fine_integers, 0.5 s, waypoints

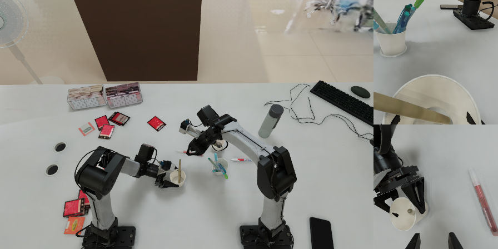R 313 -15 137, -6 57 -82, 79 -48 -39, 31. L 226 43 41, -20 -93 -30, -98 21 1, 63. Camera -128 7 976, 57 -1 -82, -1 -100 0
31292,-1454,13747,-22861,-11505,-2795,3123,22574,4276,4094,12536,-15413,9042,6287

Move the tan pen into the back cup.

28618,2162,11498,-22938,-9887,-840,3176,22571,4283,4092,12546,-15401,9021,6058
